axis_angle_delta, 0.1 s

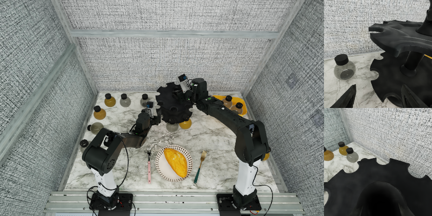R 518 -17 252, 69 61 -39, 66 -75 -1, 38. L 453 107 161, 93 -31 -18, -31 -95 6, 67. Camera -126 66 888, 63 0 -77, 0 -100 0

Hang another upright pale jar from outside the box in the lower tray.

right rotation: 0.13 0.14 0.98 0.1; gripper: 3.2
left position: 2.3 2.0 -2.0; rotation: 0.35 0.03 -0.94 6.1; gripper: 6.8
